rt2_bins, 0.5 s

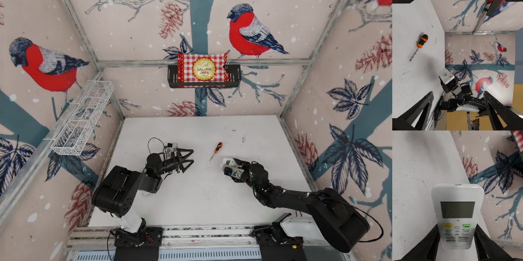R 305 -140 96, 82 43 -38, 54 -34 77, 55. L 308 75 169, 39 -92 0, 1 0 100, 88. Camera -117 55 875, 64 -1 -77, -1 -100 0

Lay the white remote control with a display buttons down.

0 126 161 130 102 97 179 144 128 128 128 128 128 128 16
